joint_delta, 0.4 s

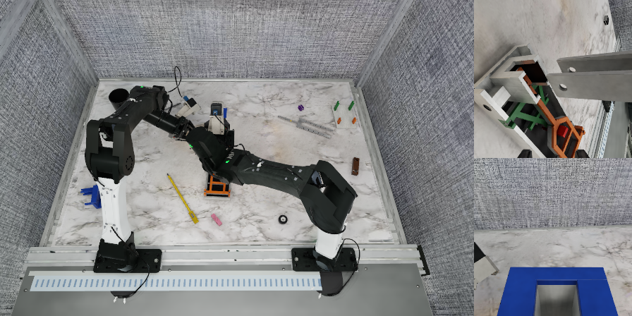R joints 58 106 76 1 57 25, 376 24 222, 97 -5 -25, -6 -100 0, 27. L joints -8 129 104 -75 59 28, 380 100 114, -21 -83 -51, -41 -39 82, 28. Camera -144 -15 923, 48 -2 -87, -1 -100 2

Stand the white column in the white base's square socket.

R500507476540496496473 L500500500500500500501
